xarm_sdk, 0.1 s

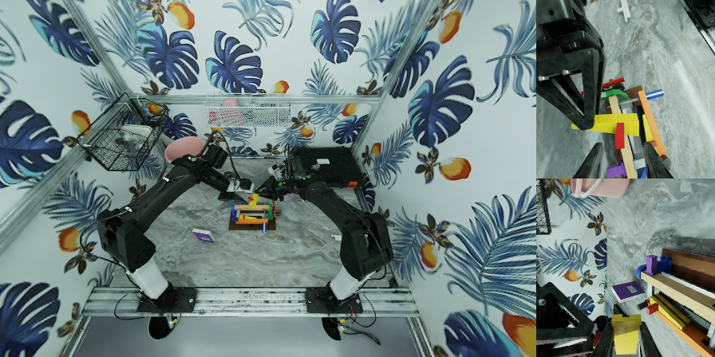R 356 -28 204, 11 86 -50, 5 -51 -86, 23. L 320 27 229, -4 -68 -73, -95 25 -18, 38. Camera -56 -61 808, 63 0 -78, 0 -100 0
right.set_servo_cartesian([355.7, -27.5, 204.5, -120.0, -5.7, -4.2])
right.set_gripper_position(204)
left.set_servo_cartesian([319.9, 26.6, 229.4, -165.9, -41.3, -114.3])
left.set_gripper_position(341)

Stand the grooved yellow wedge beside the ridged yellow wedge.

right.set_servo_cartesian([355.9, -27.5, 204.7, -120.0, -5.7, -4.2])
right.set_gripper_position(0)
left.set_servo_cartesian([322.8, 20.6, 225.5, -165.5, -41.1, -114.1])
left.set_gripper_position(350)
